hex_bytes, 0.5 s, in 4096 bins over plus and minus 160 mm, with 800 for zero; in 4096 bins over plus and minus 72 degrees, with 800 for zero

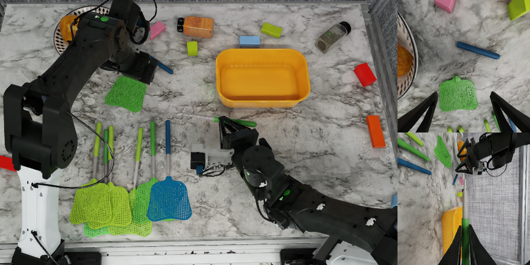R 68 710 297, -40 28 87, 3 -95 32, 12. L -156 791 476, 10 97 20, 93 -2 -36, 91. Camera 850, 2 93 36, 100 -2 0

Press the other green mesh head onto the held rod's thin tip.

800800800800800800FFF80B8017F97FF80380800D
